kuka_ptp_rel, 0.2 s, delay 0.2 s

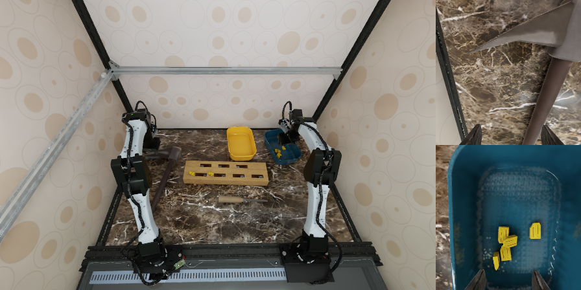R joints -3 137 127 -62 -3 -17, 541 -325 99, 32 4 -95, 24 -97 4, 45. L joints 9 125 124 -82 -5 13, 436 393 157, 9 10 -99, -4 -99 -11, 55. Camera -127 72 886, 64 -2 -77, -2 -100 1

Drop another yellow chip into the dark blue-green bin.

R: PTP_REL {A1 -0.01, A2 0.20, A3 0.42, A4 -0.23, A5 -0.08, A6 0.15}
R: GRIP(46.0)
L: GRIP(56.1)
